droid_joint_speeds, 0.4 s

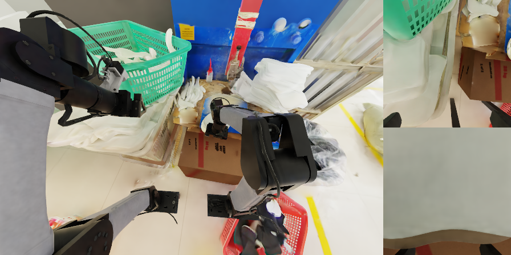R joints 10 106 65 -44 3 21, 334 -114 11, 9 -2 -100, -19 -98 0, 68. L joints 13 76 100 -84 7 12, 274 218 311, 49 0 -87, 0 -100 0, 92. Camera 47 -17 583, 51 7 -86, 6 -100 -4

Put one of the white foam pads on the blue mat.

[0.02, -0.06, -0.06, -0.01, 0.00, 0.00, 0.26, 0.00, 0.00, 0.00, 0.00, 0.00, 0.00, 0.00]
